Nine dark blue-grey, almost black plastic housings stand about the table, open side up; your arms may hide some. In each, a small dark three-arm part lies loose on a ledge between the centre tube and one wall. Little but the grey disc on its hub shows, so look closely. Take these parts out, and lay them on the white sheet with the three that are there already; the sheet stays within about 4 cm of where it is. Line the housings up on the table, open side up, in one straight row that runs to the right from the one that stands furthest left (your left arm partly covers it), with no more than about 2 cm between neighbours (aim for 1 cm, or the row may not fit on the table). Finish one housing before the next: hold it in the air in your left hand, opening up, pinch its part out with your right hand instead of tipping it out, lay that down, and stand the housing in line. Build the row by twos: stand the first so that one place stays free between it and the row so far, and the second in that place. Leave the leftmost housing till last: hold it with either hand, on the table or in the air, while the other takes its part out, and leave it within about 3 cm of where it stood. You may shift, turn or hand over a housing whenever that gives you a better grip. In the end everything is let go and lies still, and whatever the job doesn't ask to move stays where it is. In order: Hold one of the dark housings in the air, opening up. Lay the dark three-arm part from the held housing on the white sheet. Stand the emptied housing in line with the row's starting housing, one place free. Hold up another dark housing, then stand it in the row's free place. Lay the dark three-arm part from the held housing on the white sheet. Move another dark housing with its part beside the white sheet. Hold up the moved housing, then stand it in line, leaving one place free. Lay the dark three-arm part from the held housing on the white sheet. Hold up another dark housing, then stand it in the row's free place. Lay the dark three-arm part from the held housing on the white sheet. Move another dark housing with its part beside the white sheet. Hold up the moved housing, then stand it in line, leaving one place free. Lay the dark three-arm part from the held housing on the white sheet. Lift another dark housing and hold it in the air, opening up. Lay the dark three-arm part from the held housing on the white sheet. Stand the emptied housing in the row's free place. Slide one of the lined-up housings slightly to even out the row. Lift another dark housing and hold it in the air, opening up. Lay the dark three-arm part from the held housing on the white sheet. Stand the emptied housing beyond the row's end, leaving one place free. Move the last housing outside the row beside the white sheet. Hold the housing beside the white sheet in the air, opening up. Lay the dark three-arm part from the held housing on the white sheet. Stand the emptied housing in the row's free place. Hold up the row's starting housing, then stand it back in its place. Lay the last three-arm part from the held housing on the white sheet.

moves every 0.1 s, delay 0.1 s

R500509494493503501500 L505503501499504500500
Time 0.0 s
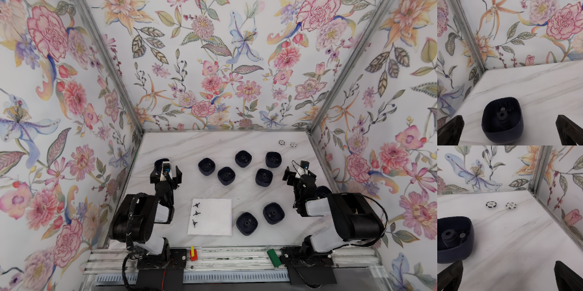C550 R604704380526528593597496474097 L435693375479509597596521518096

R500518489487507501500 L511505502497507500500
R487515478476514503495 L526512504494518499500
R473506471468519504495 L540518506491527499500
R457488468463524508484 L553521507488537498500
R454486460457529510484 L560522509486543497500
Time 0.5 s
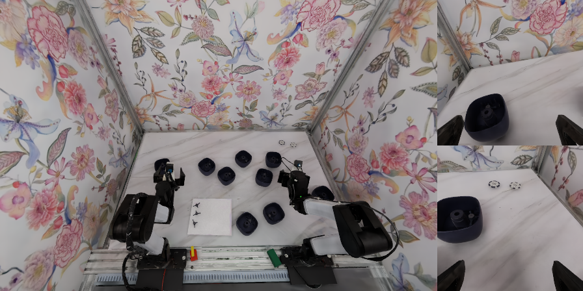C550 R592704377529549583595495470086 L444698376500518598598520497096

R446492451450533515484 L564522510485546496500
R433488446445535520484 L566524508484547495500
R422482445444537526484 L564525505483546494500
R413476443444539531484 L561524503483544493500
R413476442447539534485 L548517502487535494500
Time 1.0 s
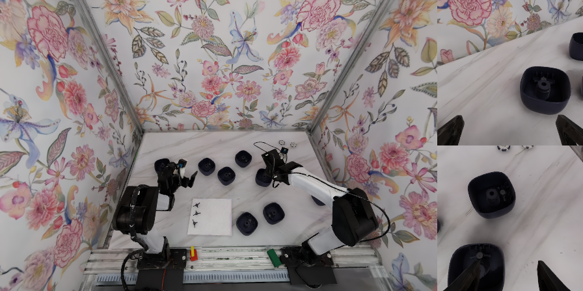C550 R568699375527583549587500451055 L466705383550533580583508445096

R418479440449538535490 L537512501490527495500
R445487445460530526500 L523507498494517496500
R474495452470522515500 L513502498497511498500
R494499463480513506500 L508500498499506499500
R499498478488508502500 L505498500500504499500
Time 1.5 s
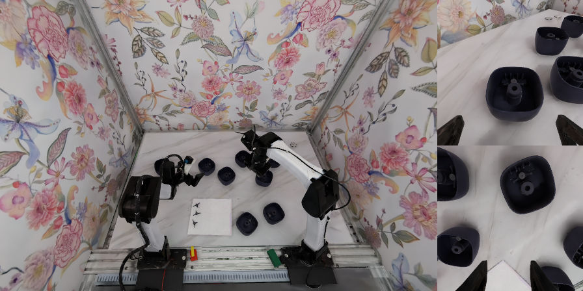C550 R544693364503600507567504426046 L473709384565537566571499430096

R501499487492505500500 L504496501501503499500
R503498491495503498500 L504496502501503499500
R503498493496502498500 L504496502501503499500
R504498494497501498500 L503497502501503500500
R503499495497501498500 L502499501
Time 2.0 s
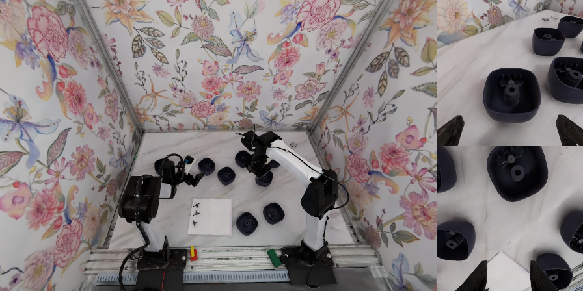C550 R543692362501600502565501424046 L474708384567536565570499428096

R502499497
R501500498
hold
hold
hold
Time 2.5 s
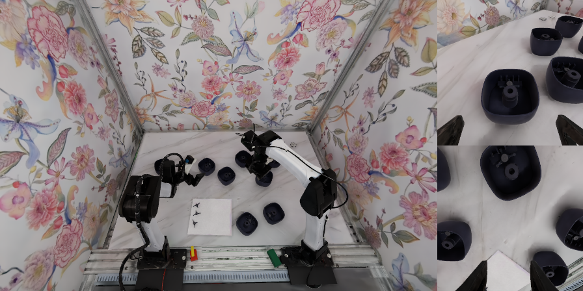C550 R544692361503600500564498423046 L474708384568537564569499427096

hold
L501499502501498499500
L502499503502497499500
L507505508502497499500
L510510513502497500500
L513517518502497500500
L514516522502496500500
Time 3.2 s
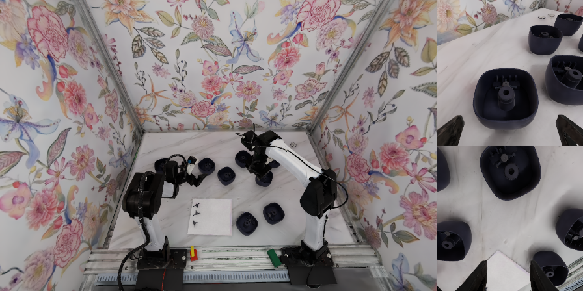C550 R544692361503600500564498423046 L478713386569537562568498426096

L511511519503496500500
L507505515503496499500
L501499511503496499500
L498496508503496499500
L498495506503497500500
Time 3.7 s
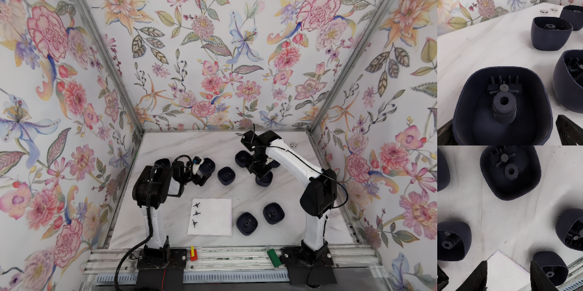C550 R544692361503600500564498423046 L482718390569537562568498427096

L498495505502497500500
L498496505502497500500
L498496505502497500500
L498496504502497499500
L499497503
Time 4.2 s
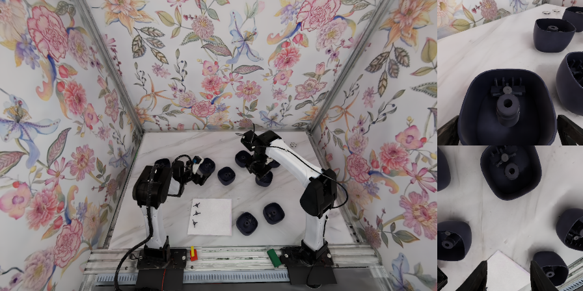C550 R544692361503600500564499423046 L481718391567537564569499428096

L500498501500499500492
L500501499500500500492
L500501499499500500484
L500501499499500500484
L500502499499500500486
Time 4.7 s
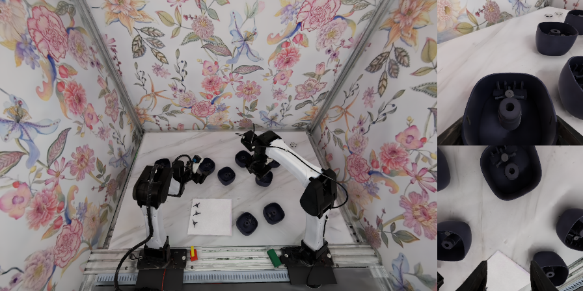C550 R544692361503600500564498423046 L481717391567535565570500429083

L499502498499500500492
L499501497498500500492
L499499497497500501492
L499484495496500501490
L499468494494499501490
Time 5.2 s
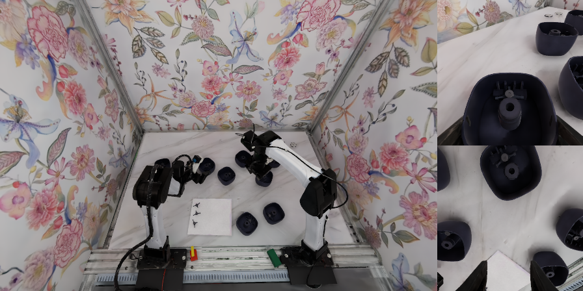C550 R544692361503600500564498423046 L481717391567537565570499429083

L509446485496499501490
L519430479
L537434463501499500490
L547447450500498500490
L553474440499497500490
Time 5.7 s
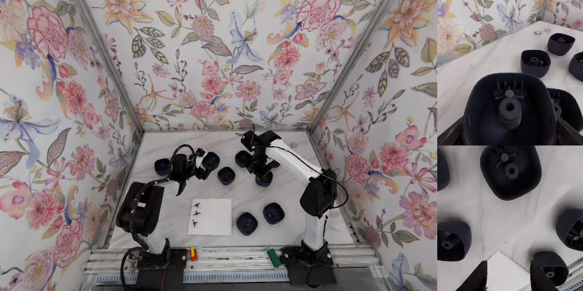C550 R544692361503600500564498423046 L493690381568534565568502427083

L552493437497496500490
R501499500 L549512440497494499490
R501500499 L548519443499494498490
R497494496500501500500 L540523454501494498490
R492489492 L533521465503494497490
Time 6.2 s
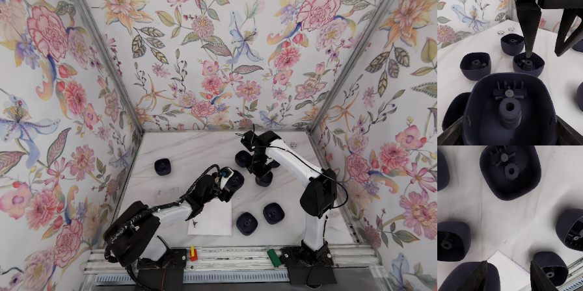C550 R544693361503600500564498423046 L521695350573539557561500421083

R477490482501502500500 L517513484503494497490
R465492473 L505504497503494497490
R469498474501501501500 L499492506504494495490
R480502480 L499490506504496495490
R494502492501503501500 L499492504503497497490
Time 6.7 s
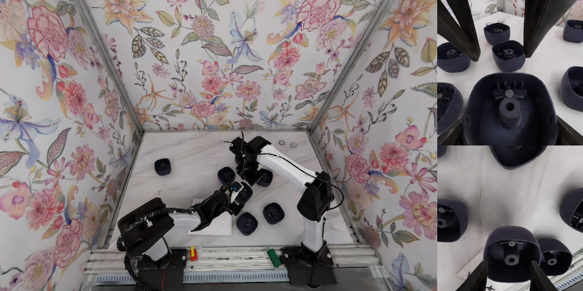C550 R532693351504600500567497426046 L526701345570539559564501423083

R501498499501504501500 L498494503502498498490
R500493502502503502500 L498495503502498498490
R501492502502502502500 L498495502
R501492502502502502500 L499495502
R501492502502502502500 L499497501
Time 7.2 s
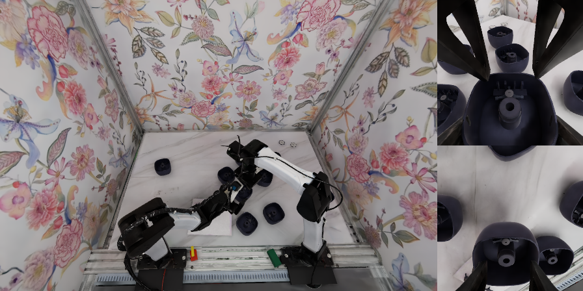C550 R532694350505600500566496425046 L525700345570537561565502424083

R501493502502502502500 L499497501
R500495501
R500497502
hold
hold
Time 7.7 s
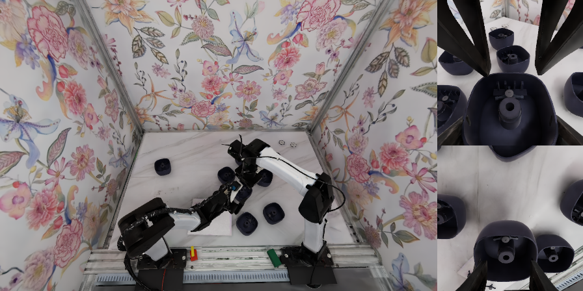C550 R533692351503600501565499424046 L525700346570537562566502425083

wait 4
R494502501502500503500
R490504502503500505500
R488512500504500506500
R489519497503499506500
R493525495501499504500
R494527495500499503500
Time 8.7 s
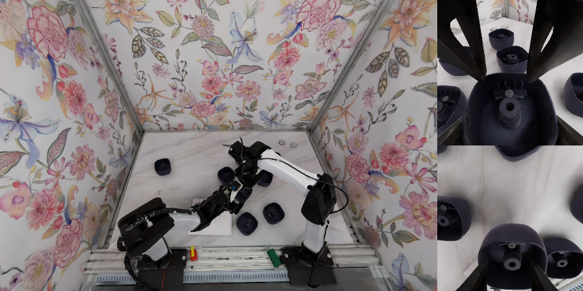C550 R532697351500600505564504423046 L525700346570536562566502425083

R494521495
R495514494499499502500
R495506495
R495503494
R496503494
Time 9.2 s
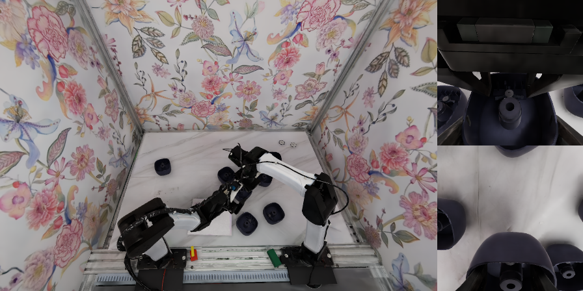C550 R531702352499600505563505423046 L525700346570536562566502425083

R497503494
R497503494
R497503494
R498502494
R499501495
R500500497
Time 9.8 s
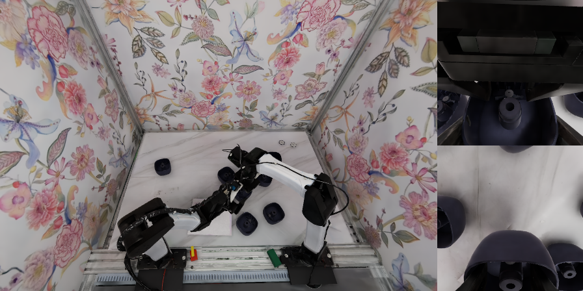C550 R530702350498600505564505423046 L525700346570536562566502425083

R500500498
hold
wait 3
R501503499
R501505499499500499500
R500509499498500498500
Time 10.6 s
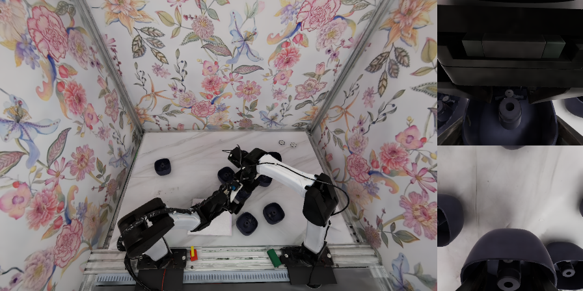C550 R531703350498600504564504423046 L525700346570536562566502425083

R499512500497500497500
R499512500497500497500
R499512501497500497500
R499511501497500497500
R499511501498500498500
R499509502
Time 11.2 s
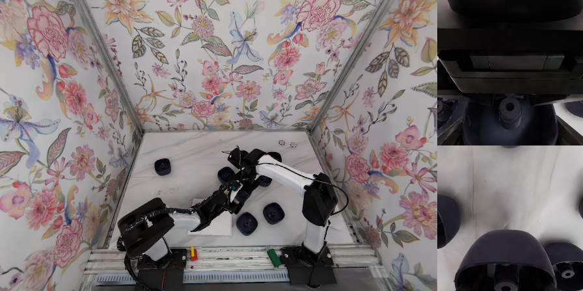C550 R531704349499600503564503423046 L525700346570536562566502425083

R499509502
R499508501
R499505501
hold
L501498500
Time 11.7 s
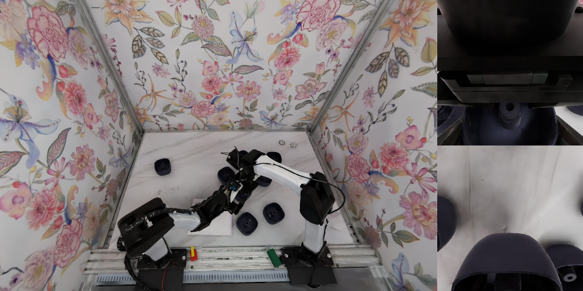C550 R530706349500600501564501424046 L525700345570537561565502424083

R501499502500500500492 L501498500
R500499502500500500492 L501498501
R500499502500500500486 L501498501
R501498501500500500490 L501498501
R502498500500500500492 L501498501
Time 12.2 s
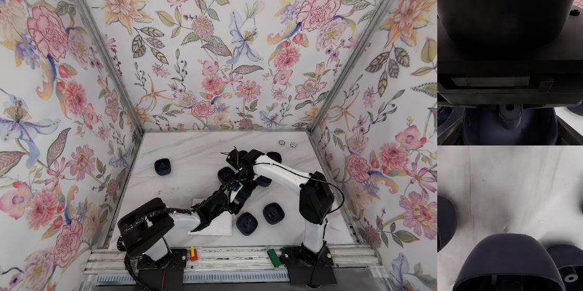C550 R530706350500600501564501424036 L525700345570537561565502424083

R502499500500500499492 L500498501
R502497498500500499492
R503495498
R504488498499500499490
R504480497
R503472498
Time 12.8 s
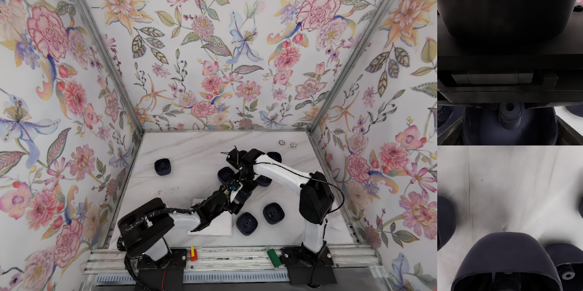C550 R530703349501600501564500424036 L525700345570536561566502424083

R504469497
R507473499
R508478501499500499490
R509489500
R508496501
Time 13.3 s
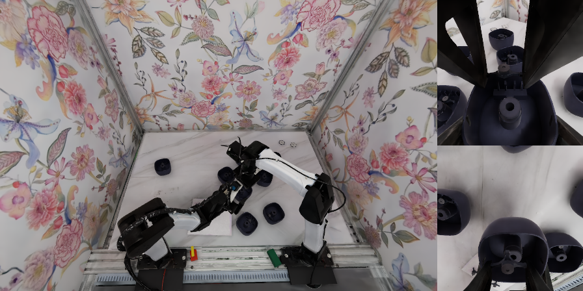C550 R530693351499600502564502423036 L525700345570536562566502425083

R506500500
R504500500
R502501500
R502501501
R502501501
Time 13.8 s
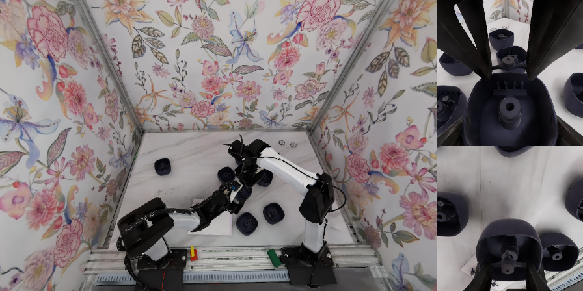C550 R531693350500600501564501423036 L525700345570536562566502425083

R502501501
R502501501
hold
hold
hold
hold
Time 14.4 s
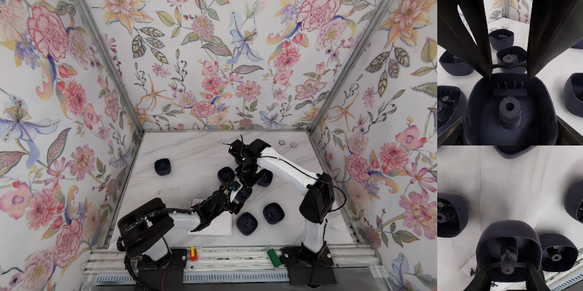C550 R532693351500600501565501424036 L525699345570536562566502425083

L497501500499502500490
L494501500499503500490
L475503502499505501490
R500501500501500500490 L455507506498507502490
R495503499501496500490 L433510510498508503490
R490505499501493500490 L426509511498510502490
R470517493502480500490 L424509510499511502490
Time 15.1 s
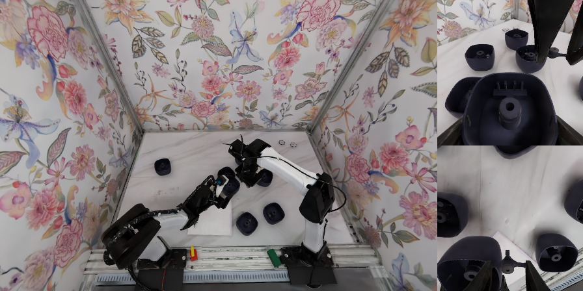C550 R532693351501600501566500425036 L503697354568534564569501427083

R451528488502468500490 L426509508500512501490
R428539481502455500490 L436519506500512501490
R415545478502448501490 L444527505501512501490
R417544482504451502490 L468539498499512500490
R423543485504456504490 L486541495500511499490
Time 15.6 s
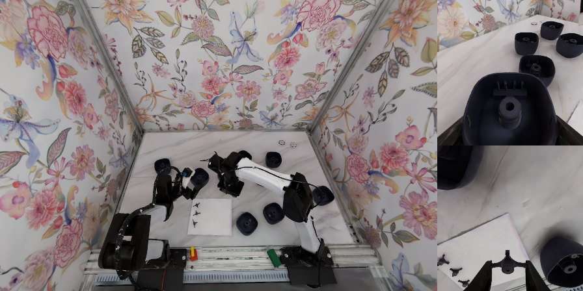C550 R508710342504600499594496467036 L470704364565537567572500431083

R447540492504470504490 L501530492501510499490
R465539499504481504490 L507522490501508498490
R483531501503490503490 L506508492503506498490
R493526502502495501490 L505503493502505498490
R497518501502498501490 L505502493501505498490
